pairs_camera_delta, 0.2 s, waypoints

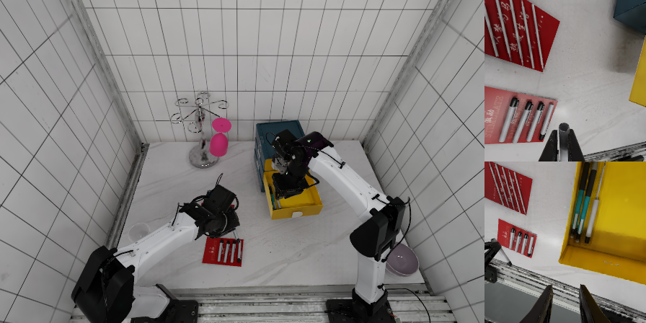R 130 113 805, -20 64 74, 94 -8 33, 29. L -37 218 838, 33 32 89, 87 -47 -15, 9. Camera 906, 1 -64 -77

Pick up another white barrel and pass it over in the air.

R: position x=-22 y=+22 z=-1 rotation rx=-8.0 ry=-17.6 rz=-0.9 grip=+1 | L: position x=+38 y=-29 z=-15 rotation rx=+3.2 ry=+4.8 rz=-19.6 grip=-9
